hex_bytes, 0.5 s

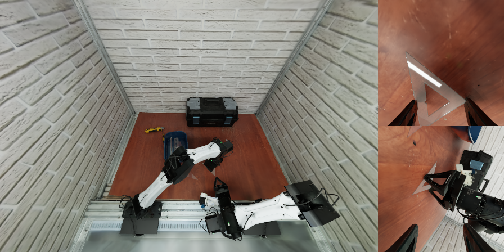R 162 685 157, -7 45 89, -26 -87 42, 56. L 161 781 288, 1 100 -4, 76 2 65, 62. Camera 799, 1 78 63, 100 -1 0

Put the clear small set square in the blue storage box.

8017CA9CD8058077F75FB82B76E7868784449EF5E0
